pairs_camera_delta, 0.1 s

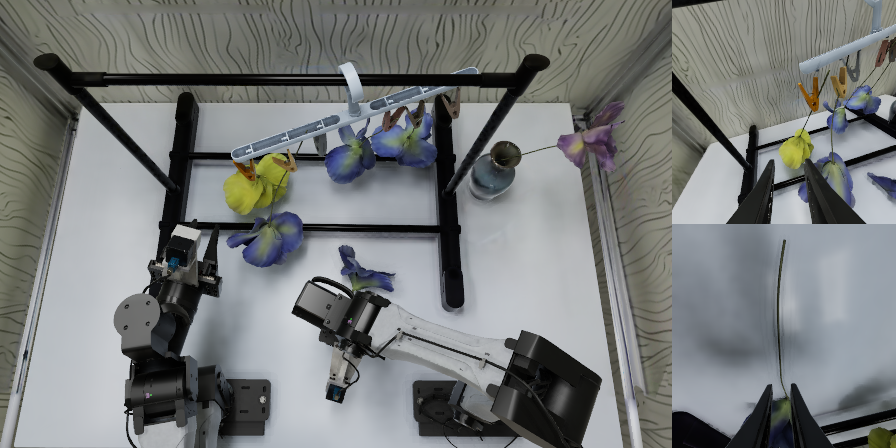R 22 200 905, -6 26 96, -96 -29 2, 20. L -203 10 762, 20 -87 45, 96 26 7, 32. Camera 974, -2 -33 -94

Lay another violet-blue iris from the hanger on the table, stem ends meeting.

R: position x=+11 y=-44 z=-59 rotation rx=+1.6 ry=-7.8 rz=+23.8 grip=+7 | L: position x=+5 y=+6 z=+4 rotation rx=-3.0 ry=-1.2 rz=-3.4 grip=-1
